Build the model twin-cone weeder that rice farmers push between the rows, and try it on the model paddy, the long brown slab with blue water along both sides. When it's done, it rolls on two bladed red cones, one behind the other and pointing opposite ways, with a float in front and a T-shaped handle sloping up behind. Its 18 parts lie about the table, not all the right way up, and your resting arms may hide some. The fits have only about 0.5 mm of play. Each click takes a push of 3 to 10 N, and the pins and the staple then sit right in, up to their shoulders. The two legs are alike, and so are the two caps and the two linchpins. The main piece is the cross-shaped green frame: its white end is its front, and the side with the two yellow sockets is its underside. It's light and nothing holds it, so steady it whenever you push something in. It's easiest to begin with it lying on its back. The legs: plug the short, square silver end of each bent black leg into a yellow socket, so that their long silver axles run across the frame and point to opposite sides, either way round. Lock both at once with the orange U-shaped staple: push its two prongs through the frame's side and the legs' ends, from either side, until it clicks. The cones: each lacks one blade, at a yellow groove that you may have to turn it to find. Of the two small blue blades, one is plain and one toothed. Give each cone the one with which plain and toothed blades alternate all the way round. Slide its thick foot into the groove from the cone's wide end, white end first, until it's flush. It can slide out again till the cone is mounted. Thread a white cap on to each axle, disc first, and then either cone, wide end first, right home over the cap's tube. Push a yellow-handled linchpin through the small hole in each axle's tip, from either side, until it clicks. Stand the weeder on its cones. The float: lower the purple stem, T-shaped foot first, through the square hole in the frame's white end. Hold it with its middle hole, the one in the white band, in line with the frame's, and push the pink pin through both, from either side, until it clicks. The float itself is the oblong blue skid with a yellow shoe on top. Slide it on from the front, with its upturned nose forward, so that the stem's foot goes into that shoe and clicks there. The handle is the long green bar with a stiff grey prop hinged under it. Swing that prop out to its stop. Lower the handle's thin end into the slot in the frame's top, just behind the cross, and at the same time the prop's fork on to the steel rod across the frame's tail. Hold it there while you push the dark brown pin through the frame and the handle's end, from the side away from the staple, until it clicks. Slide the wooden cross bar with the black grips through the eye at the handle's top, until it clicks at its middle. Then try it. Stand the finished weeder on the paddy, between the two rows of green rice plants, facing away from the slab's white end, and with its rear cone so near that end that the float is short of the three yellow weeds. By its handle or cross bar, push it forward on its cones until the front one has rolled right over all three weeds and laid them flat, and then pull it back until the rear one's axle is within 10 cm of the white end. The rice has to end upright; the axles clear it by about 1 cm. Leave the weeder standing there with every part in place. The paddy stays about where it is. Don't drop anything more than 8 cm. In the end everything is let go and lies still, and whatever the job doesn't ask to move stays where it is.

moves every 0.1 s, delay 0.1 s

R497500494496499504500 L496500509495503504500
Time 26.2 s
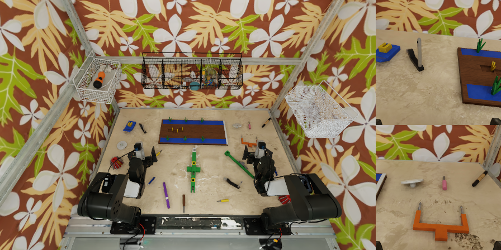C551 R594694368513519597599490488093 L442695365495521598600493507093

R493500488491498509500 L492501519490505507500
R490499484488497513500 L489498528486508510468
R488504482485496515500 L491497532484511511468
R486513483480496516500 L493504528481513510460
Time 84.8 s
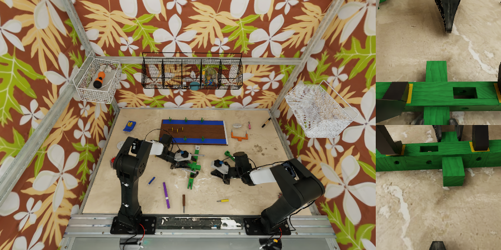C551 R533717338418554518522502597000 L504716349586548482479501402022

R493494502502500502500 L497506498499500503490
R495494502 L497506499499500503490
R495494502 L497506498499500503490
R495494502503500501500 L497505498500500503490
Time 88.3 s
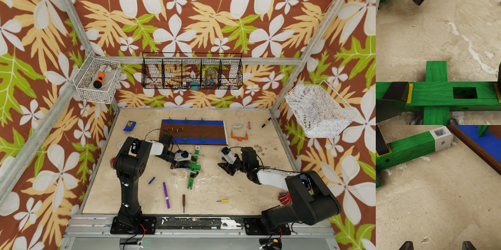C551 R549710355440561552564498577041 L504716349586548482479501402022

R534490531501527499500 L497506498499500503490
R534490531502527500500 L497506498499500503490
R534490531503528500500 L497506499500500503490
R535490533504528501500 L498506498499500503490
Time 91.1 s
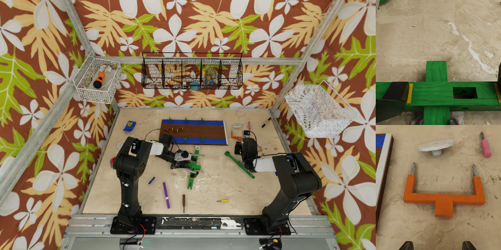C551 R582710385509553584600498491041 L504716349586548482479501402022

R506495504503503500500 L497506498499500503490
R506496504503503500500 L497506499499500503490
R505496504503503500500 L497506499499500503490
R506496504503503500500 L497506498499500503490
R506496504503503500500 L498506499500500503490
R506496504503503500500 L497506499500500503490
R506496504503503500500 L497506498499500503490
R506496504503503500500 L497506499499500503490
R505496503503503500500 L497506498499500503490
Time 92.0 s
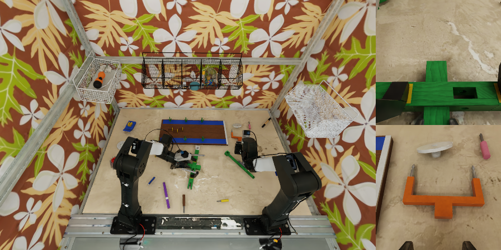C551 R582710386509552585599498490041 L504716349586548482479501402022

R504497503502502501500 L497506498499500503490
R503498502 L497506499500500503490
R502499501 L497506499500500503490
L497506498499500503490
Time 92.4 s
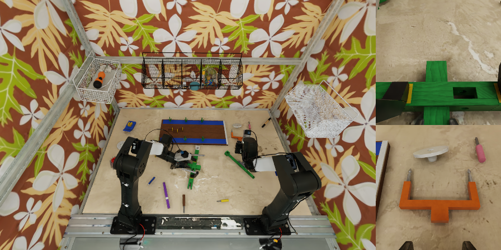C551 R583709386511551585599499488041 L504716349586548482479501402022

L497506499499500503490
L497506499499500503490
R501501503 L497506498499500503490
R501503505 L497506499500500503490
R501505507 L498506499500500503490
R500504508 L497506498499500503490
R500503508 L497506498499500503490
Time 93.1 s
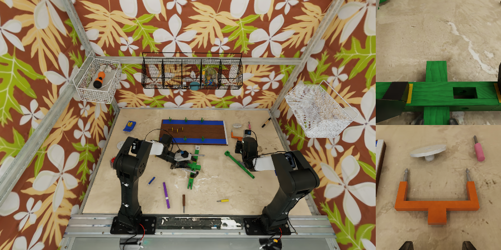C551 R584711387512551585599499487041 L504716349586548482479501402022

R500503509 L497506499500500503490
R499504509 L497506498499500503490
R499504508 L497506498499500503490
R498504508 L497506498499500503490
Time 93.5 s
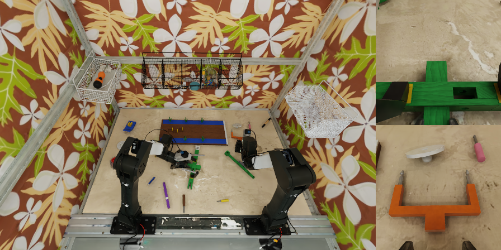C551 R585713390513551585599499486041 L504716349586548482479501402022

R499503508 L497506498499500503490
R499504508 L497506499499500503490
R498504508 L497506499500500503490
R498504508 L497506498499500503490
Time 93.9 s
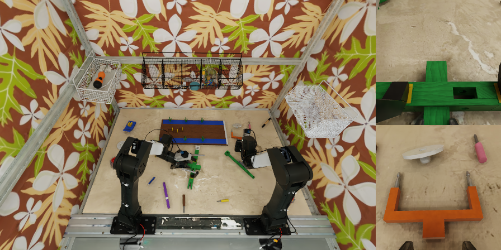C551 R586714392513551585599499486041 L504716349586548482479501402022

R498504508 L497506498499500503490
R498504508 L497506498499500503490
R499505508 L497506499499500503490
R498505508 L497506499500500503490
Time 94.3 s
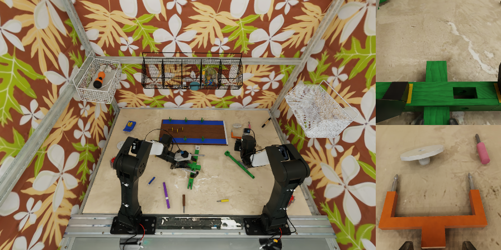C551 R586716394513551585599499486041 L504716349586548482479501402022

R498504506 L497506498499500503490
R498504506 L497506498499500503490
R498504507 L497506499499500503490
R498504506 L497506499500500503490
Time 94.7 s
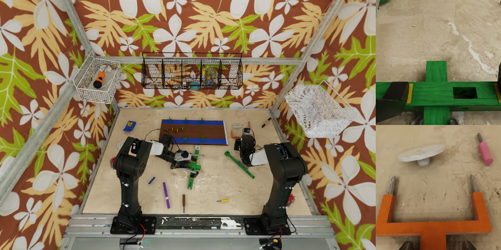C551 R586717396513551585599500485041 L504716349586548482479501402022

R498505505 L497506499500500503490
R498506504 L497506499499500503490
R498507503 L497506498499500503490
R498509502 L497506498499500503490
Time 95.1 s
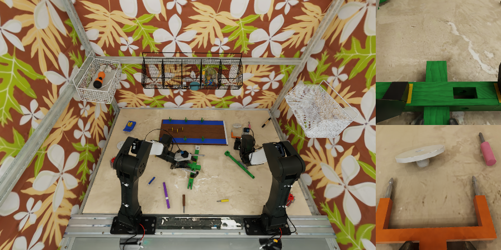C551 R586718398513550586599500485041 L504716349586548482479501402022

R497509500 L497506499500500503490
R498509499498498498500 L497506499499500503490
R498509497497498498500 L497506498499500503490
R498509496497498498500 L497506498499500503490
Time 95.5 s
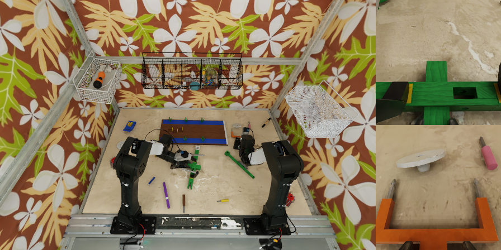C551 R586718399512548587599501485041 L504716349586548482479501402022

R497509496496497499500 L497506498499500503490
R497509496496497499500 L497506499500500503490
R497509496496497499500 L497506499499500503490
R498509496496498498500 L497506499499500503490
R498509496496498498500 L497506499500500503490
R498509496496498499500 L497506499500500503490
R498509496497498499500 L497505499499500503490
R498509496496498499500 L497506498499500503490
R498509496496498499500 L497506498499500503490
R498509496496498499500 L497506499500500503490
R498509496496498499500 L497506499499500503490
R498509496496498499500 L497506498499500503490
R498509496496498499500 L497506498499500503490
R498509496497498499500 L497506499499500503490
R499508496497499499500 L497506498499500503490
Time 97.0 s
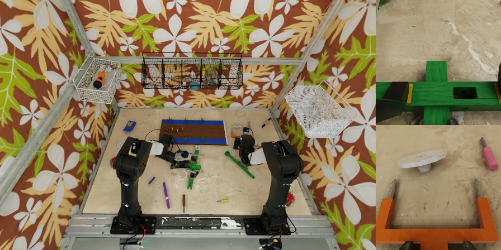C551 R586718399512548587599500486041 L504716349586548482479501402022

R499508496497499499500 L497506499500500503490
R499508496497499499500 L497506499499500503490
R499508496497499499500 L497506498499500503490
R499508496497499499500 L497506498499500503490
R500500500500500500500 L497506498499500503490
L497506499499500503490
L497506498499500503490
L497506499499500503490
R500500500500500500460 L497506499500500503490
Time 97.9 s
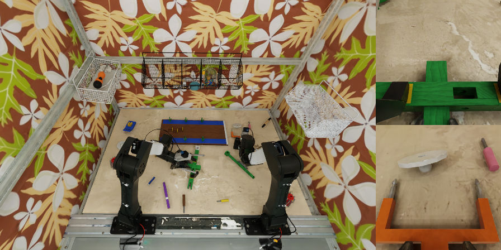C551 R586718399512548587599500486041 L504716349586548482479501402022

R500500500500500500460 L497506498499500503490
R501501499500500500480 L497506499499500503490
R501500499500501500480 L497506498499500503490
R502500499500501500480 L497506499499500503490
L497506499499500503490
L497506498499500503490
R502490499 L497506499500500503490
R501479499 L497506499500500503490
R497470493499497499490 L497506498499500503490
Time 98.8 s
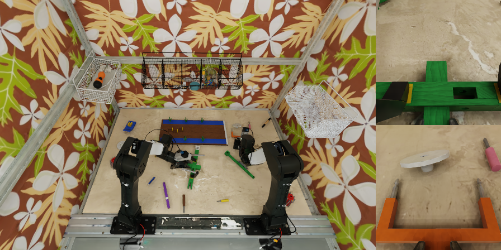C551 R585718399511549587599500487021 L504716349586548482479501402022

R492462488498492498490 L497506499499500503490
R484460481499486497490 L497506499499500503490
R479464475498481497490 L497505499499500503490
R475476469496478497490 L497506499500500503490
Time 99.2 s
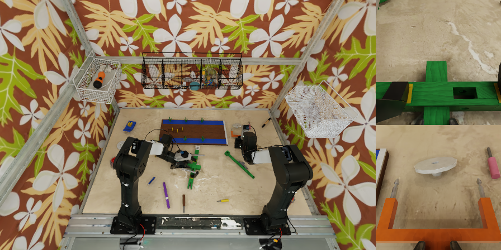C551 R582709394503552585600498498021 L504716349586548482479501402022

R472483468496476496490 L498506499500500503490
R471485468497475497490 L498506499500500503490
R470486468498475497490 L497506499499500503490
R470485469499474498490 L497506499499500503490
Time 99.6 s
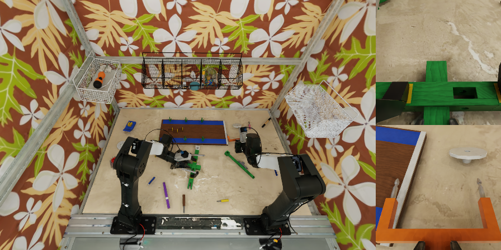C551 R575707383484559579597496523021 L504716349586548482479501402022

R469485468500474498490 L497506498499500503490
R469487468500474499490 L497506499500500503490
R468488467501473499490 L497506499499500503490
R467490467501473500490 L497506498499500503490
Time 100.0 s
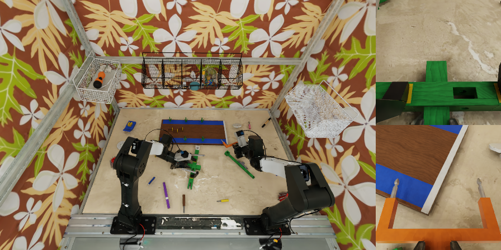C551 R569706376469562572590496543021 L504716349586548482479501402022

R466491466502473501490 L497506498499500503490
R466493465502473502490 L497506499499500503490
R466494464503473502490 L497506499499500503490
R466494465503473503490 L497506499499500503490
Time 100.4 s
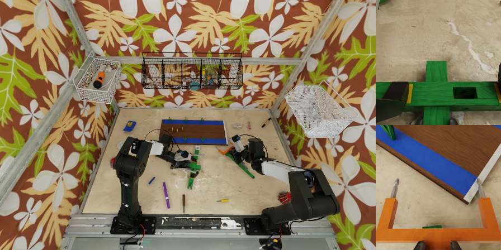C551 R561707366453564561578498563021 L504716349586548482479501402022

R465494465504472504490 L497506499500500503490
R466495465505473505490 L497506499500500503490
R466496464505473505490 L497506499499500503490
R467498464506474506490 L497506499499500503490
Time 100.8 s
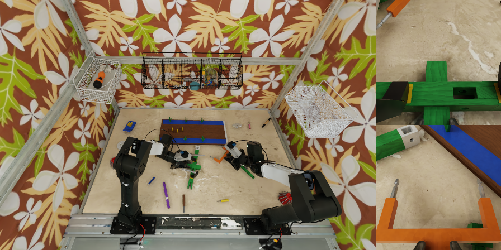C551 R552709355436563545558501581021 L504716349586548482479501402022

R467497465506474507490 L497506499499500503490
R467501465506474508490 L497506499500500503490
R468502468507475509490 L497506499500500503490
R475500476507481508490 L497506498499500503490
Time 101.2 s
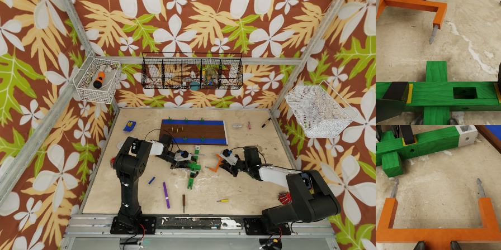C551 R545712346426559531541503591021 L504716349586548482479501402022

R478500481507484508490 L497506498499500503490
R480499485508486508490 L497506499499500503490
R480501486507487507490 L497506499499500503490
R482501486506488507490 L497506499499500503490
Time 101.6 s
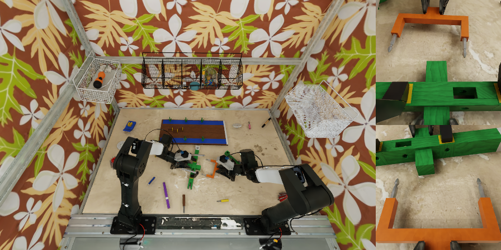C551 R540716341420556523529503596021 L504716349586548482479501402022

R485496490506490506490 L497506499500500503490
R485493494506493505490 L497506499500500503490
R485492496505495505490 L497506498499500503490
R484492496504496504490 L497506499499500503490
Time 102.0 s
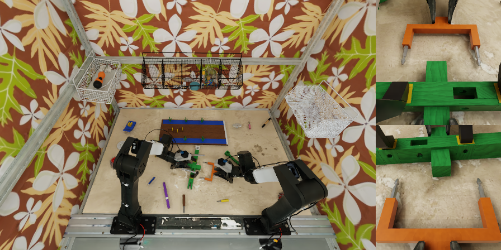C551 R537717340417553519523501597021 L504716349586548482479501402022

R486494497503497504490 L497506498499500503490
R486493499502498503490 L497506498499500503490
R489494500502499503490 L497506498499500503490
R491493501502500502490 L497506499499500503490
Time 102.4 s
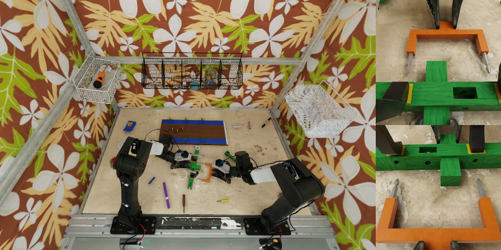C551 R534717338416552517520501598021 L504716349586548482479501402022

R494492503503501502490 L497506499500500503490
R495493503503501502490 L497506499499500503490
R496493503503500502490 L497506498499500503490
R496493503503500502490 L497506498499500503490
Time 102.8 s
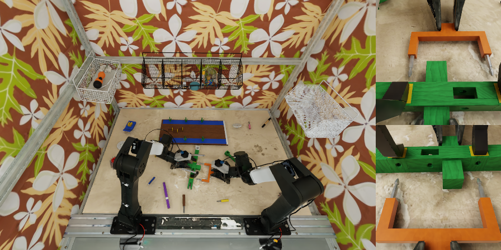C551 R534717339416552517520501598021 L504716349586548482479501402022

R496494502 L497506499499500503490
R496493502 L497506499499500503490
R496493502502500502490 L497506498499500503490
R496493502502500502490 L497506499500500503490
R496493502502500502490 L497506499500500503490
R496493502502500502490 L497506499499500503490
R496493502502500502490 L497506498499500503490
R496493502502500502490 L497506498499500503490
R496494502 L497506499499500503490
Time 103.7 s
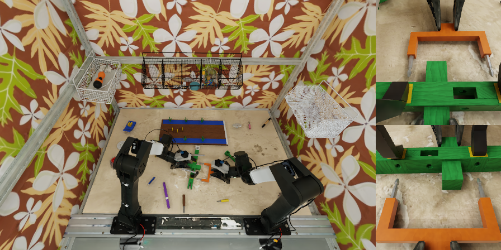C551 R533717339416551517521501598021 L504716349586548482479501402022

R497495501 L497506499499500503490
R498495501 L497506499499500503490
R499496501 L497506499500500503490
R499496501 L497506499500500503490
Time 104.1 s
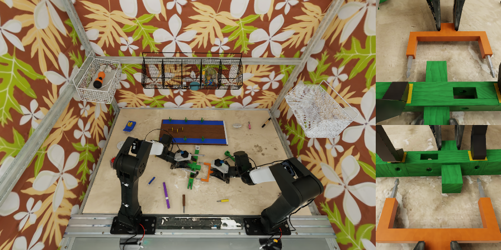C551 R533716339416551518521501598021 L504716349586548482479501402022

R499496501 L497506498499500503490
R499496501 L497506499499500503490
R499496501 L497506499499500503490
R499496501 L497506499499500503490
R499496501 L497506499500500503490
R499496501 L497505499500500503490
R499497501 L497506498499500503490
R499497501 L497506498499500503490
L497506499499500503490
L497506499499500503490
L497506498499500503490
R498498500 L497506499500500503490
R496498500 L497506499499500503490
R494499501 L497506499499500503490
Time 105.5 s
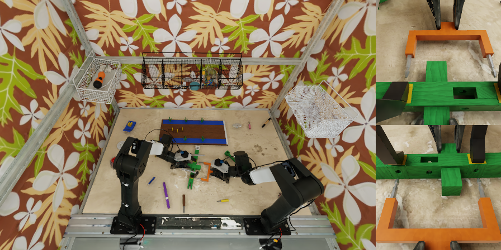C551 R532715339415550517520500598021 L504716349586548482479501402022

R494500502 L497506499499500503490
R497500504 L497506499499500503490
R499501504 L497506499500500503490
R500502504 L497506499500500503490
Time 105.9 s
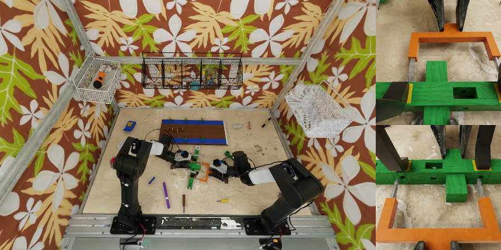C551 R530715338415550517519500598021 L504716349586548482479501402022

R501502503 L497506498499500503490
R501502503 L497506498499500503490
R501502503 L497506499499500503490
R501502503 L497506499499500503490
R501502503 L497506499499500503490
R501503502 L497506499500500503490
R501503502 L497506499500500503490
R501503502 L497506498499500503490
R501503502 L497506498499500503490
R501503502 L497506499499500503490
R501503502 L497506499499500503490
R501503502 L497506498499500503490
R501503502 L497506499499500503490
R501503501 L497506499500500503490
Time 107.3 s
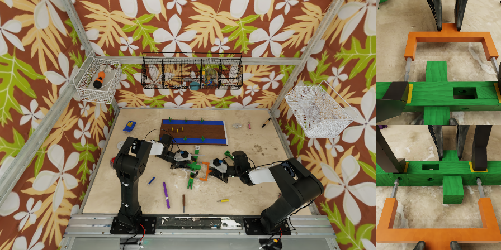C551 R530714339415550518520499598021 L504716349586548482479501402022

R501503500 L497506499499500503490
R501502500 L497506498499500503490
L497506499499500503490
R501502499 L497506499499500503490
L497506498499500503490
L497506499500500503490
L497506499499500503490
L497506498499500503490
R500502500 L497505499499500503490
R499502500 L497506499499500503490
R499502500 L497506499499500503490
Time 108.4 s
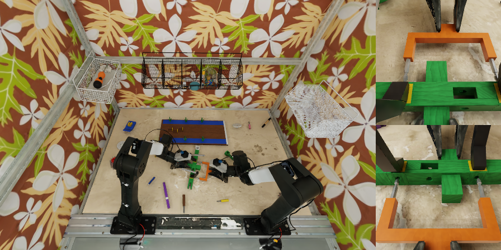C551 R531715339415550518521500598021 L504716349586548482479501402022

L497506499500500503490
L497506499500500503490
L497506499499500503490
L497506498499500503490
L497506499499500503490
L497506498499500503490
L497505499499500503490
R497499500 L497506499499500503490
R496499500 L497506499500500503490
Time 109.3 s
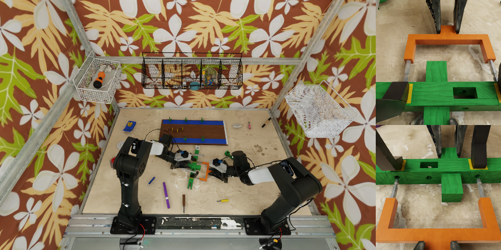C551 R530715339415550518521500598021 L504716349586548482479501402022

R495499501 L498505499500500503490
R495499502 L497506499499500503490
R497499502 L497506499499500503490
R498499501 L497506499499500503490
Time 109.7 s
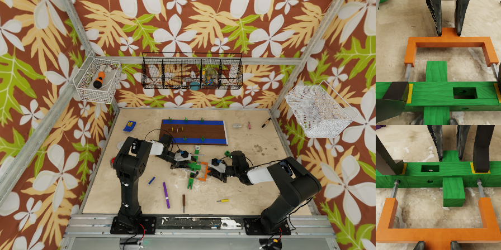C551 R529715340415550518520500598021 L504716349586548482479501402022

L497505499500500503490
L497506499500500503490
L497506499499500503490
L497506498499500503490
L497506499499500503490
L497506499499500503490
R495496502502499501490 L501502497499501501490
R489493503503498503490 L504499496499502499490
R485489504504497504490 L507497494499503498490
R482485505506497505490 L509495493499503497490
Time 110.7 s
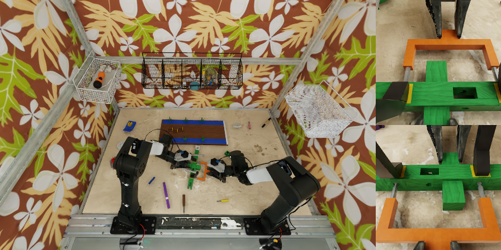C551 R527715340415550518520499598021 L505716348586547482479501402022

R484486504505497505490 L508495493499503497490
R485486506505497505490 L506495495499503498490
R485486507506498505490 L505495497
R485486506506498505490 L505495497
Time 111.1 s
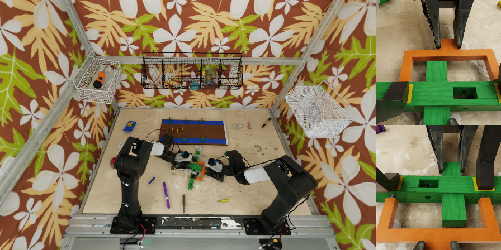C551 R524715340415550517519500598021 L505716348586547481478501402022

R485485507506498505490 L505495497
R483485507506498505490 L505495497
R481481507508496506490 L509493495500503497490
R479476508510495508490 L512490493500505495490
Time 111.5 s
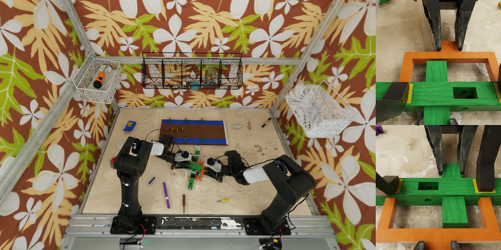C551 R523715340415550518521500598021 L505716348586547481479500402022

R476471508511493509490 L515488490499506494490
R473467508513492511490 L518485488499507492490
R474467508513492511490 L518486488499507492490
R474467508513492510490 L518486488499507492490
R474467508513492510490 L518486488499507492490
R474467508513492510490 L518486488499507492490
R478473507511494509490 L514489490499505494490
R482479507508495507490 L511492493500504496490
R482479507508495507490 L511492493500504496490
R485483506507496505490 L508494495500503497490
R488487506506497504490 L505496496500502499490
R489490505505498503490 L504498497
R489490505505498503490 L504498497
R491492505504498502490 L502499498500501500490
R493494504503499502490 L500500499500501501490
R495497504502499501490 L499501500500500502490
R496499503501500500490 L497503501
R497500503 L496503501501499503490
R497500503 L496503501501499503490
R497500503 L497503501500500503490
R497500503 L497503501500500503490
R497500502 L497503501500500503490
R497500502 L497503502501500503490
R498500502 L497503502501500503490
R498500502 L497503502501500503490
R497500502 L497503502501500503490
R498500501500500500520 L498502500500500502520
R499500500500500500520 L499501499500500500520
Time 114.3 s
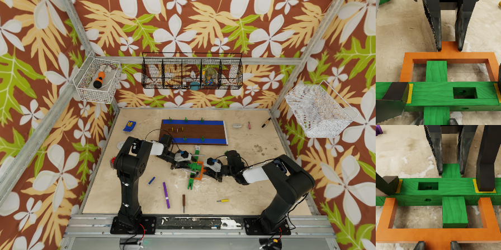C551 R523715340415550518521500598023 L505716348586547482479501402023

R506496499500500500518 L495498500500500500518
R514494498 L491491502
R526487494 L482483507
R537481490 L473477510
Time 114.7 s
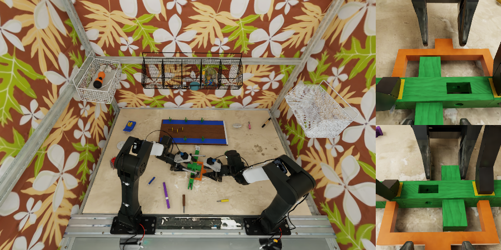C551 R525713341415550519522499598040 L503718346586548480478499402041

R531486486 L477477510
R529492493497501498500 L480474508
R529497501495504497500 L482472504
R528497505495505497500 L483471505
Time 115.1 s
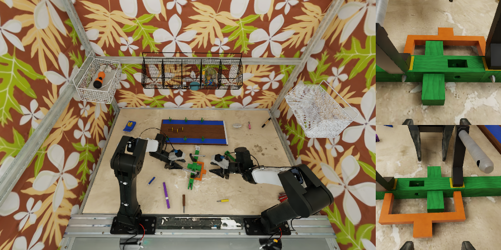C551 R535708344417550525528498596040 L495715349585548480478498402041

R529493517498509498500 L489461503503496498500
R526491523500510499500 L496451498504493497500
R528492529500512499500 L502442494505490497500
R529493533500514499540 L504443497506487497500
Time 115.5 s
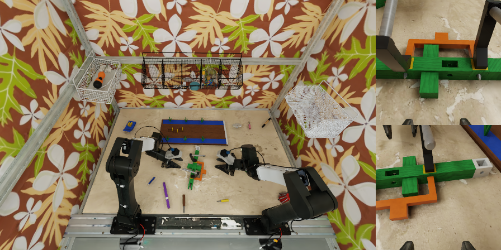C551 R542705351420550533537498593040 L492706347586548486483501401041

R529496536499516498540 L507451498506485496500
R530501536498517498521 L509458497505484496500
R531503537498519499500 L509461499506482496500
R532501539499519500500 L510459501507480496500
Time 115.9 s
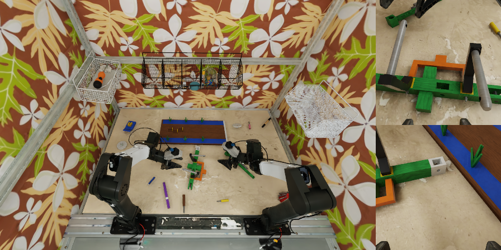C551 R550704362427551545551497586080 L494696342588547499496504400041

R527499532500516500500 L508462505507482496500
R527497534501516500500 L509462506508480495491
R528497536501517500500 L509462505509477495491
R532499541501519501500 L510464499510475495495
